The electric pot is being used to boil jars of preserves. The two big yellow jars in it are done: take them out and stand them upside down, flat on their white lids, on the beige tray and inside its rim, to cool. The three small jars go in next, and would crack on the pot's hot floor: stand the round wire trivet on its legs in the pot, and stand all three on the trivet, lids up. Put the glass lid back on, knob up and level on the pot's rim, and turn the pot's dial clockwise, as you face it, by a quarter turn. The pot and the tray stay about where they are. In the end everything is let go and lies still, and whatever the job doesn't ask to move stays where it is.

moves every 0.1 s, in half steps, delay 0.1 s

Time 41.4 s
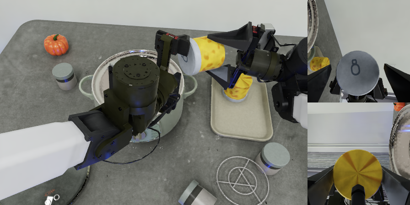C553 R529588350403491522491600499070 L517587345548516586511401513087

R536534501525490466490 L524546458497522538500
R534536495529488465490 L535548459495524539500
R531544489527486463490 L537546461497524538500
R531548483527486465490 L537544463497524538500
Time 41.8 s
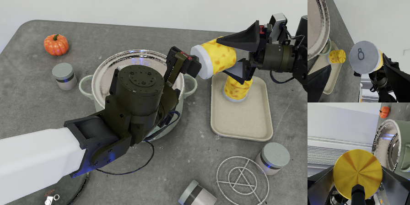C553 R536593353402509519512598514070 L521594337554530579534407512087

R530556479523486466490 L537546463498524540500
R529548483525486468490 L537546463498524540500
R529540485527486467490 L537548463498522540500
R529534489527488469490 L537548463498522540500
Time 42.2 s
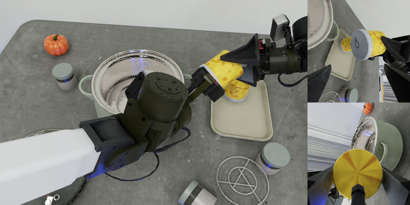C553 R542602352406531515534589529070 L529603330557545569557418506087

R529534491525488470490 L535548463497522538500
R530532495526488472490 L531546465497522538500
R530532495526488472490 L531546465498522540500
R530534497526490472490 L531546465498522540500
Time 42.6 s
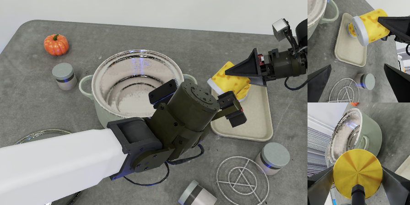C553 R548610351414549515550573546070 L536611323554559560575434498087

R528534498525490470490 L531548463498522540500
R528528500527490469490 L529548465500520540500
R528524500528488471490 L527548465500520540500
R528526502528488471490 L527548465500522540500
